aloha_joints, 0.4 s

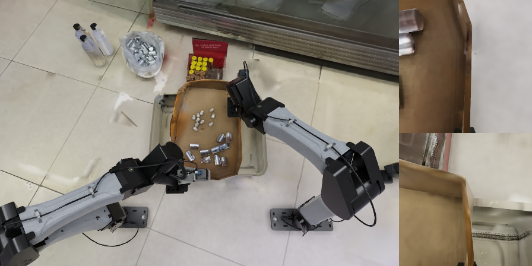R joints 34 99 70 -28 17 27, 385 -105 122, 61 6 -79, 5 -100 -3, 5. L joints -55 65 37 -28 19 30, 118 47 110, 4 -62 -78, -100 0 -5, 5. Camera -4 3 851, 35 4 -94, 1 -100 -3
[-0.956, 1.129, 0.652, -0.495, 0.334, 0.532, 0.06, 0.602, 1.720, 1.221, -0.481, 0.305, 0.469, 0.05]

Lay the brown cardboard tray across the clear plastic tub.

[-0.967, 1.132, 0.649, -0.497, 0.330, 0.534, 0.00, 0.604, 1.744, 1.217, -0.494, 0.324, 0.515, 0.00]
